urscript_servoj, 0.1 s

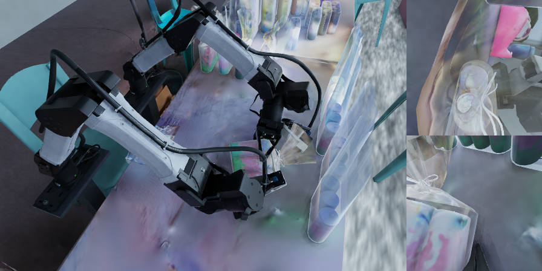R joints 2 129 81 -6 -38 -13, 512 -79 14, 45 63 -63, 57 -75 -35, 0. L joints -6 144 110 -36 67 -31, 501 -8 53, 4 -93 -37, 17 -36 92, 40. Camera 540 -419 606, -29 60 -75, 93 36 -8
servoj([0.0314, 2.2496, 1.4081, -0.1024, -0.6548, -0.2342]) # right
rq_move(255) # right
servoj([-0.1044, 2.5106, 1.9248, -0.6288, 1.1741, -0.5375]) # left
rq_move(145) # left

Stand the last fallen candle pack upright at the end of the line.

servoj([-0.0392, 2.2081, 1.5462, -0.2745, -0.6686, -0.2895]) # right
servoj([-0.1084, 2.4435, 2.0456, -0.7673, 1.1627, -0.5580]) # left
rq_move(255) # left
